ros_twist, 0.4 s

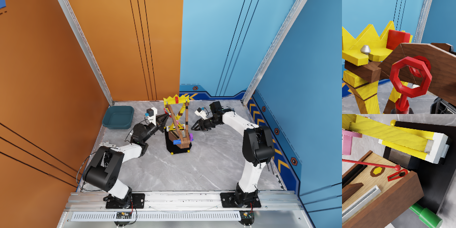R 379 -91 121, 5 77 -64, 35 -61 -71, 38. L 378 80 264, 66 -72 19, -75 -63 20, 9. Camera -129 51 876, 64 1 -76, 0 -100 -1

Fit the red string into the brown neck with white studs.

right_twist: {linear: {x: 0.000, y: 0.000, z: 0.000}, angular: {x: 0.00, y: 0.00, z: 0.00}}
right_gripper: {position: 0.038}
left_twist: {linear: {x: -0.002, y: -0.006, z: -0.009}, angular: {x: 0.07, y: 0.03, z: 0.00}}
left_gripper: {position: 0.000}
